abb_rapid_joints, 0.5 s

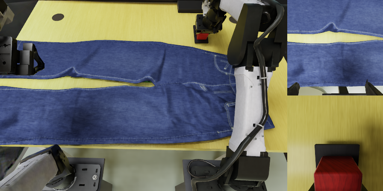R joints -2 145 127 -45 0 -2, 598 -245 37, 46 0 -89, 1 -100 1, 43. L joints 27 59 74 -78 13 24, 206 291 255, 49 -1 -87, 0 -100 1, 91. Camera -55 3 558, 52 1 -86, 2 -100 0
T_ROB_R: MoveAbsJ [-1.5,145.1,126.9,-45.1,-0.1,-2.0], vmax, fine, tool0;
T_ROB_R: g_MoveTo 42.6;
T_ROB_L: MoveAbsJ [26.8,59.3,73.5,-78.4,13.5,23.8], vmax, fine, tool0;
T_ROB_L: g_MoveTo 91.2;

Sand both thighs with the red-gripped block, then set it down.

T_ROB_R: MoveAbsJ [-1.5,145.2,126.7,-44.9,-0.2,-2.1], vmax, fine, tool0;
T_ROB_R: g_MoveTo 91.4;
T_ROB_L: g_MoveTo 91.8;
